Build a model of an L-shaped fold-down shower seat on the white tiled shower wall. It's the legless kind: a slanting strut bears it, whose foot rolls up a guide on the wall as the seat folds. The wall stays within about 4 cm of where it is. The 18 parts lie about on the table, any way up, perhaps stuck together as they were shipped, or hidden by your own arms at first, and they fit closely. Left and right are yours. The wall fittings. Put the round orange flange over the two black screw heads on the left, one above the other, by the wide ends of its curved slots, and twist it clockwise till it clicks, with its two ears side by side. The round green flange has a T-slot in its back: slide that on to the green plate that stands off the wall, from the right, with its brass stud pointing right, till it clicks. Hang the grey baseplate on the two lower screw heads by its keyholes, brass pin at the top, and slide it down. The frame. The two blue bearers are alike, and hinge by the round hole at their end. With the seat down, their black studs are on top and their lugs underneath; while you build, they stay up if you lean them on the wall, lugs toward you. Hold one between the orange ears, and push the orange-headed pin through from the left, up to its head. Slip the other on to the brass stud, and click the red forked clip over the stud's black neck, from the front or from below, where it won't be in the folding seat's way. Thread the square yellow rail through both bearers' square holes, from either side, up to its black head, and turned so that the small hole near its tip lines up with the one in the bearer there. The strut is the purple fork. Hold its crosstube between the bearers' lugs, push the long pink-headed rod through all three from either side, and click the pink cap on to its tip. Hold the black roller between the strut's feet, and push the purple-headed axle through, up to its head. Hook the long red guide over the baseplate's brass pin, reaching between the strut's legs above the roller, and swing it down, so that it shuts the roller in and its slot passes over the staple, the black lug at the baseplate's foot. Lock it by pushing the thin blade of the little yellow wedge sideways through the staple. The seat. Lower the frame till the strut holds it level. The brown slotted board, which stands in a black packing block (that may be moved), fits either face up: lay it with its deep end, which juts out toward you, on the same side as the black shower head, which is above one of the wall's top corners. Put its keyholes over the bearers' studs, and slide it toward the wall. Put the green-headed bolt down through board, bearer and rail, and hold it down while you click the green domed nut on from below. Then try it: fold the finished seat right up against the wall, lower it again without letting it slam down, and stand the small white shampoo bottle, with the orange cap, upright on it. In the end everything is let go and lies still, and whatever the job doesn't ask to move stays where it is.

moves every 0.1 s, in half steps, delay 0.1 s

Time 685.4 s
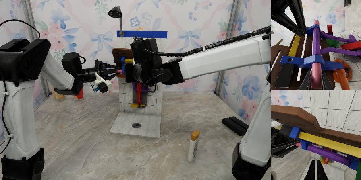C523 R498549411476523594597502524004 L484551424597489523503595532015

R520508439497498500500 L498536503469512504500
R534500438496500505500 L501530511469512504500
R558508452491496505500 L500528516469512504500
R571524464486490504500 L501528518472512503500
R575540472482486501500 L501530518472512503500
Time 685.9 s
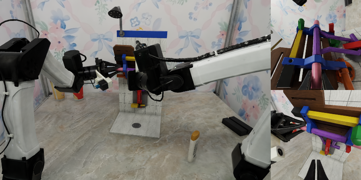C523 R503553400471526592596502529004 L484549426597490523503595530015

R573540471481478498540 L502532520473512502500
R572538470482474496540 L502532520472512503500
R570536466483470492540 L502534520472512503500
R568528462484468488532 L502534520472510503500
R569524458486464482522 L502536520473510502500
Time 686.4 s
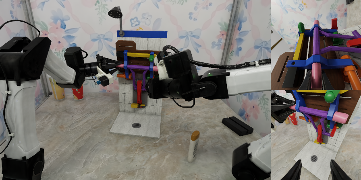C523 R520559395461534586592505540067 L485547430597490523503595530015

R566524455488462480507 L502536520475510503500
R568528449489462476500 L501536521475510503500
R564530444487460472500 L501536521473510502500
R559532442488460470500 L501536521475510503500
R556540435486460469500 L502536520475510503500
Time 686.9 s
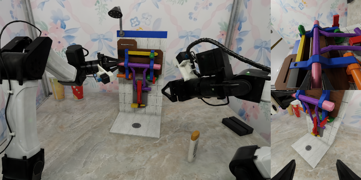C523 R536560389453541578585497553074 L485545432597490522503595530015

R556544429485460470500 L501538518475510503500
R552544427484462472500 L501538518475510503500
R545552423481464475500 L501538518475510503500
R536556419479464478500 L499538517475508503500
R530556419480466484500 L500540516476508501500
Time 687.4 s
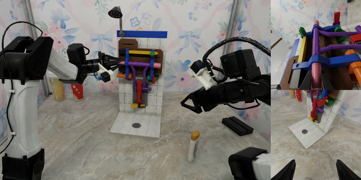C523 R550567380452554569576488563074 L486545434597491522503596529015

R525564420477472487500 L500540516476508501500
R516574421475474493500 L500540516476508501500
R509578423475474496500 L500538516476508501500
R501558437480478500500 L499540514476508501500
R492544445485480503500 L499540514476508501500
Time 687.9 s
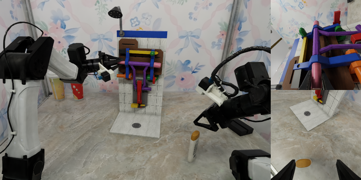C523 R558580371454567559573490568074 L486545435597491521503596529015

R486536450488480506500 L499540514476508501500
R489536456488486506500 L499540514476508501500
R493532464488490506500 L499540512476506501500
R489522466489490507500 L497538510476502501500
R491518470491490508500 L497538510476502501500
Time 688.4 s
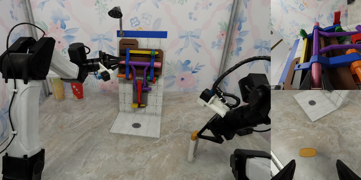C523 R559587366452571552569494572074 L486545435598491519504596529015

R489516471493492509500 L497538510478502503500
R488516473493492509500 L497536510479500501500
R484516472491492508500 L497536510480498502500
R485512473493492509500 L497534510483498502500
R487508477493494509500 L497534510485498503500
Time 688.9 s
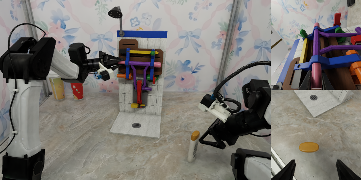C523 R559591364452572549567495574074 L486545435598491517504596526015

R486502482494496511500 L497532510486498502500
R484500482494494511500 L498532509486498502500
R482498484494496511500 L498530509488498503500
R482498484494496511500 L499528507490498503500
R482498484493496512500 L498526506490498503500
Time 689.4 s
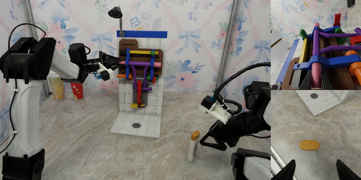C523 R560591364452572549567494574074 L486545435598491517505597525015

R486498486494498511500 L498526506490498503500
R490500490497498508500 L498526506490498503500
R494500495 L498526506490498503500
L498526506490498503500
L498526506490498503500
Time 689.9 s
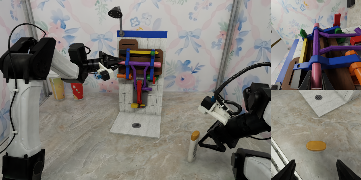C523 R558591362447571546566500575074 L486545435598491517505597524015

L498526506490498503500
L498526506490498503500
L497526495490498503500
L494524485490498503500
L493526474490498503500
L492526465493498502500
L490528464493500502500
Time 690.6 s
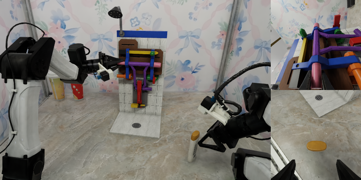C523 R558591362447571546566500575074 L486546433598491518504597523015

L490528467493500502500
L492530468
L491532470
L492532471
L493534474
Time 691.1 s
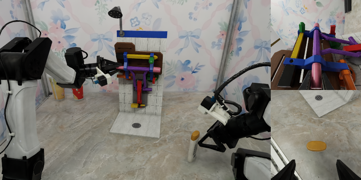C523 R558591362447571547566499575074 L485550426598492517504598521015

L492532478
L492530484
L493526489503492500500
L494518495506490499500
L494510498510490497500
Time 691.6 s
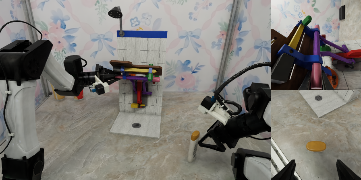C523 R558591362447571547566499575074 L484560421599495514503599514015

L494502501514490496500
L495492503518490496500
L494482501524492496500
L496470499527492495500
L496468499529494495500
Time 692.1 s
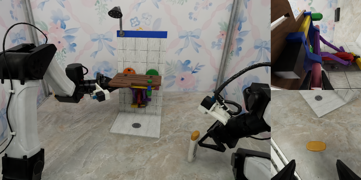C523 R558591362447571547566499575074 L484567422599497516502600508015

L496474499527494495500
L496480499527494495500
L496482499524494496500
L496486499521494496500
L496492502515494497500
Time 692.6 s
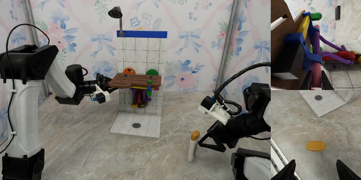C523 R558591362447571547566499575074 L484567422599495516503599514015

L496496502514494498500
L496502502511494499500
L498506503510494497500
L496510505508494499500
L496514505506494499500
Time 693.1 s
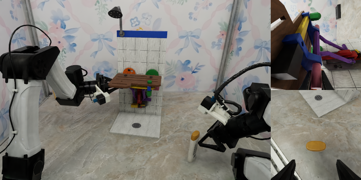C523 R558591362448571547566499575074 L484567422598493516504598520015

L496512505
L496512505
L496512505
L496512505
L496512505
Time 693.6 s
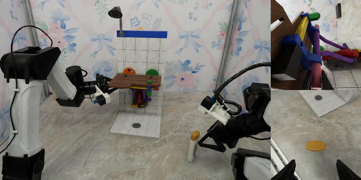C523 R558591362448571547566499575074 L484567422598493516504598522015

L496512505
L498512506
L499512504
L499510504
L499510504
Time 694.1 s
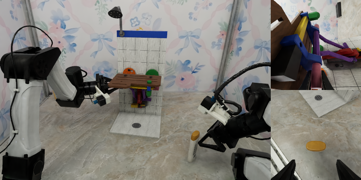C523 R558591362448571547566499575074 L484567422598492517504597522015

L499508504496498499514
L499506504496498499509
L499504504497498500505
L499496502
L489498501
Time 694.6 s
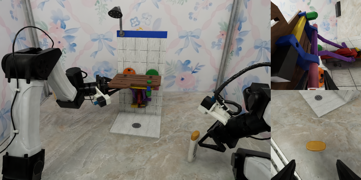C523 R558591362448571547566499575074 L484568422598492518504597522025

L477500500
L467500497
L462500493
L463500492
L462500493
